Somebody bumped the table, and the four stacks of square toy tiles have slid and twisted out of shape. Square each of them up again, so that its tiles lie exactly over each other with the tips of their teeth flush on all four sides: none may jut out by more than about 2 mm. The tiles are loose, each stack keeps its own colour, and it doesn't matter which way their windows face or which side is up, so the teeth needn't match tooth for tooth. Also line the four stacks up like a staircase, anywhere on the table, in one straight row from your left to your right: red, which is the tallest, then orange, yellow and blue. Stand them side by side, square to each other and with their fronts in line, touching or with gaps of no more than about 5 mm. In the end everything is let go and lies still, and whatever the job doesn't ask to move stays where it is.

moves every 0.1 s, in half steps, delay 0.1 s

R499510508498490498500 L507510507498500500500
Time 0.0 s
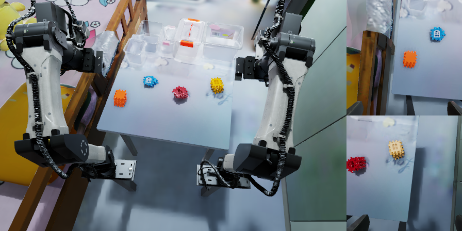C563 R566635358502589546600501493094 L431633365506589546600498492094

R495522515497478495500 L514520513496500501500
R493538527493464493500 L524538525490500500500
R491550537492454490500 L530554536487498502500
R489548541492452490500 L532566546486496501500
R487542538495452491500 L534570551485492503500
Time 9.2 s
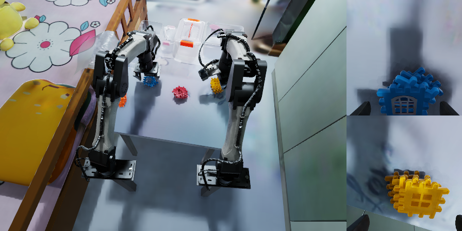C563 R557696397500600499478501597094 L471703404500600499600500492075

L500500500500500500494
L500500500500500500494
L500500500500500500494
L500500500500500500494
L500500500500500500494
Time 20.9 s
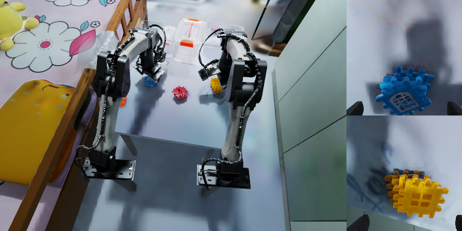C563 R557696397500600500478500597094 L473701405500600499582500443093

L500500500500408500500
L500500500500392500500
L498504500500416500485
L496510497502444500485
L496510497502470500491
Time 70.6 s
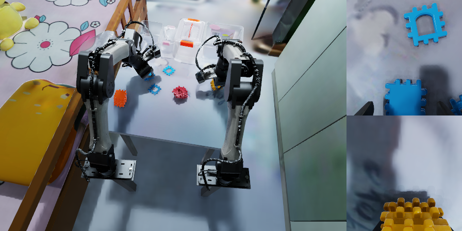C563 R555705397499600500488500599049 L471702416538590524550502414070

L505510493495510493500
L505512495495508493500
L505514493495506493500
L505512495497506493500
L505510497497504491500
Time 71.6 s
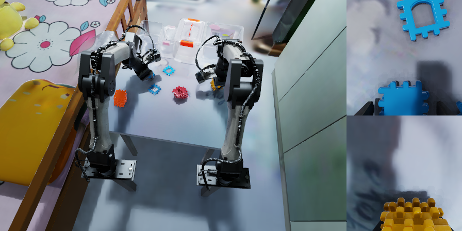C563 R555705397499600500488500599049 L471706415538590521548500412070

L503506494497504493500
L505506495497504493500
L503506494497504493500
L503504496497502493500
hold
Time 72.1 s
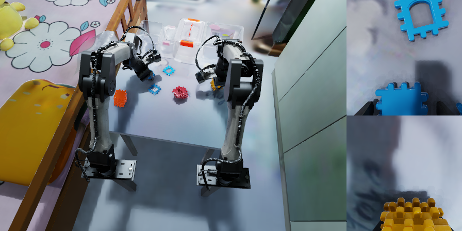C563 R555705397499600500488500599049 L471706415540589520547499412070

hold
hold
hold
hold
hold
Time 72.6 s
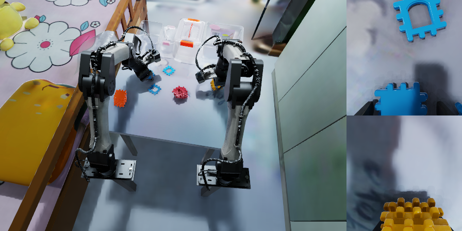C563 R555705397499600500488500599049 L471706415541589520547498412070

L496504499
L492506501
L492506501
L494504501
L498502502502502500471
L498502500502502500471
L498502500502502500485
L498502500500500500493
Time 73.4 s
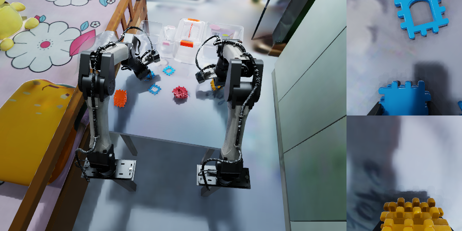C563 R555705397499600500488500599049 L471707415542589520546498411049

L498502500500500502493
L498502500500498502493
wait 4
L498494500
L498486500
L498476498500494502490
L498462498500492502490
L505454485500478502504
L509444471500466502500
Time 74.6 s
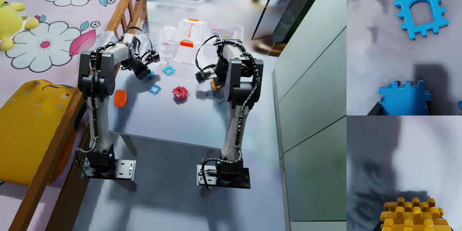C563 R555705397499600500488500599049 L470706414541589520550497414049

L514444456502454502500
L527446452506448503490
L533446461512444502490
L532446469514440500504
L518446499516452499500
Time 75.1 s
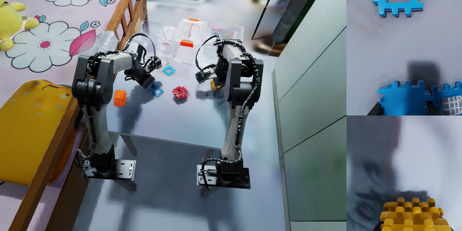C563 R555705397499600500488500599049 L475706398531592524571495429049

L514448502519458497500
L513450504519464497490
L513452498516468499490
L518456503517478497504
L515462507517484497500
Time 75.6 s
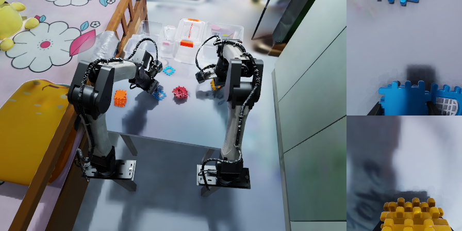C563 R555705397499600500488500599049 L477705393526592530580496441049

L509468508517488497500
L508472510514492499490
L508478510513494498490
L506480509510496500504
L506484509510496500500
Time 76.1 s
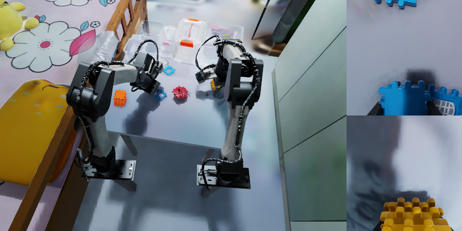C563 R555705397499600500488500599049 L478705393527590534582497443048

L505488507508496501500
L503490507506496501490
L501492504506496501490
L501492504506496501504
L502492502504496503500
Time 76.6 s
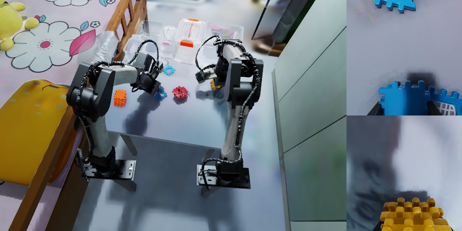C563 R555705397499600500488500599049 L479705394528589536582497443049

L502492502
L500492502504496503490
L500492500
L500492502504496503504
L500492502
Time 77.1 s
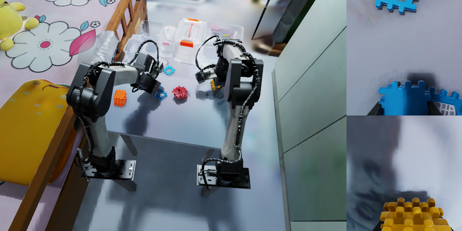C563 R555705397499600500488500599049 L479705394526589537583498444049

L500494500
L500494500
L500494502500500500490
L498494502
L500494502500500500504
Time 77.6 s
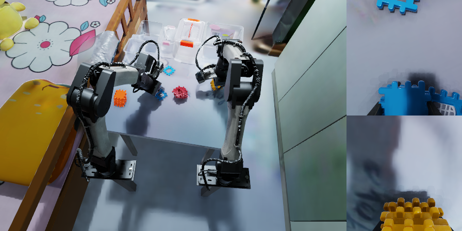C563 R555705397499600500488500599049 L479705394525589537583499445048

L500494502
L500494500
L500488502
L500480502
L500474502500500500490
L501468504
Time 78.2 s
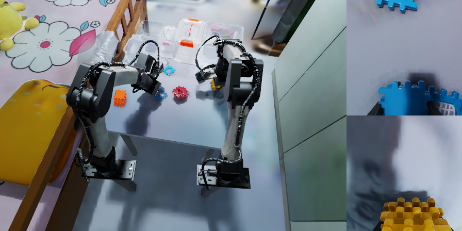C563 R555705397499600500488500599049 L478705393525590536583499445049

L510468502505506497504
L520468502507512497500
L534468494507520495500
L542472483507528495500
L535476486507524495500
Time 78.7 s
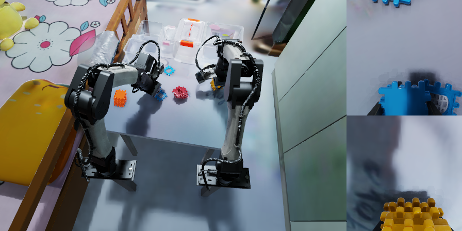C563 R555705397499600500488500599049 L480703390525591534581500441049

L535480484505526495500
L534486480503526494500
L535492474501526494500
L531498475501522494490
L526500480501518492504
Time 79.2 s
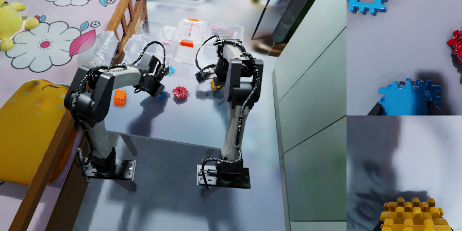C563 R555705397499600500488500599049 L484702387527590533575501434048

L522502488501514492500
L521502496503512492500
L522500502506512491500
L522502504506512491500
L521502506506510491490
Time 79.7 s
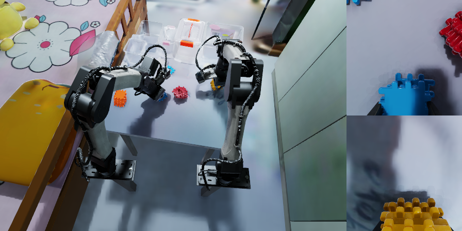C563 R555705397499600500488500599049 L484704384527591530573501432048

L523500508506510489490
L523498508506510489504
L523498508506510491500
L521498508506510491500
L521498508506510491500
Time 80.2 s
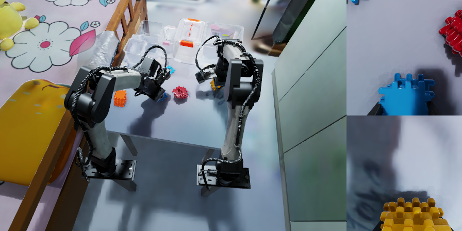C563 R555705397499600500488500599049 L484704385528591531573501431048

L519498505503508492500
L514502502501506494500
L508504501
L504506501
L500506500
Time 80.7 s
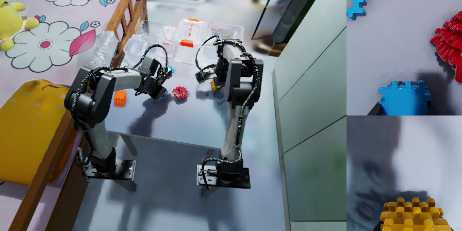C563 R555705397499600500488500599049 L487704386534589532570499428048

L498506500
L498504500
hold
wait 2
L498502500500498502509
L500504500
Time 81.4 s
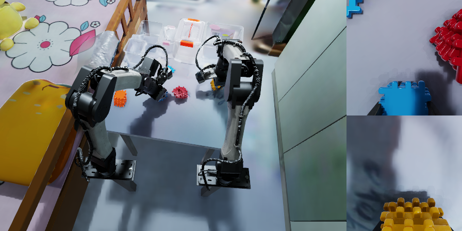C563 R555705397499600500488500599049 L487704385533589531570499428049

L500504500500500502514
hold
L500500502502500500495
L500498502502498500495
L500498502502498500495
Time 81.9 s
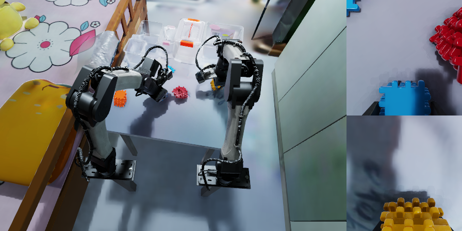C563 R555705397499600500488500599049 L487705385533589531570499428052

hold
L500498502502500500514
L498498502502500502516
L498500502502500502509
hold
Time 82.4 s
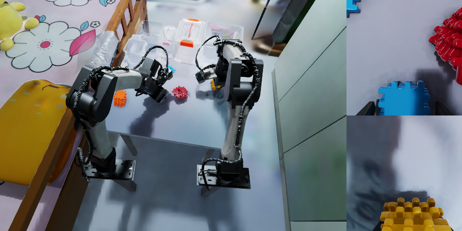C563 R555705397499600500488500599049 L487705385533589531570499428067

L498490502
L498480502
L498464502
L498448502
L499434508502500500507
L501422514504500499507
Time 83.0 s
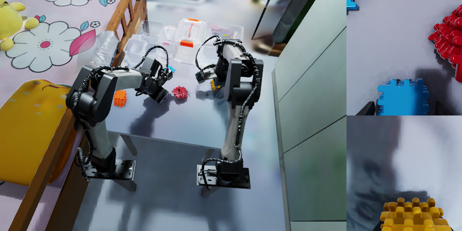C563 R555705397499600500488500599049 L487702385533590530570499428072

L506430538
L507446554505502497500
L507466572505502497500
L506494578501504496500
L502512567494504497500
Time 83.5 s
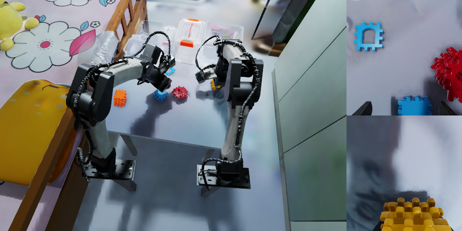C563 R555705397499600500488500599049 L491694397535586537569503428074

L507508566495504495500
L512498571497506493500
L515494566499506492500
L510502559497506493500
L506508544495506495500
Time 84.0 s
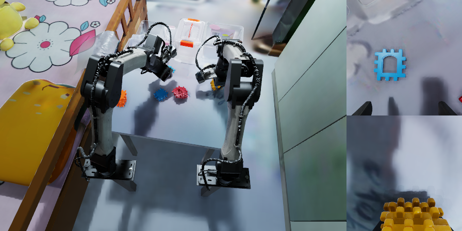C563 R555705397499600500488500599049 L493695414537585538569503428074

L506512538495504495500
L503516527495504495500
L503516519492504497500
L501514516494504497500
L500510512494504497500
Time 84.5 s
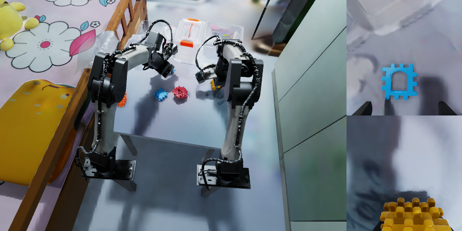C563 R555705397499600500488500599049 L494699419537585538568502427074

L499510508494502497500
L498510510495502495500
L498510510495502495500
L498512510497502495500
L500510512497502495500
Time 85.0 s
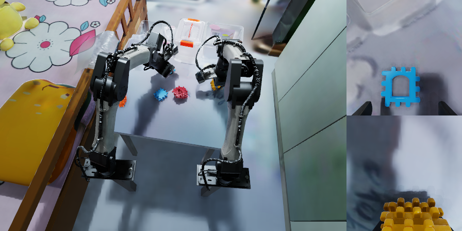C563 R555705397499600500488500599049 L494701419537585536568501427074

L500504512499502496500
L502500513499502496500
L500494510499502494500
L500494512499502494500
L500494510499502494500
L500494510
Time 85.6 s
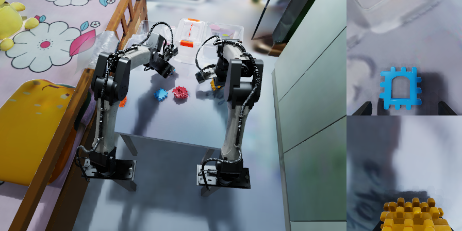C563 R555705397499600500488500599049 L494702420537585536568501427074

L499496506
hold
hold
L503504496
hold
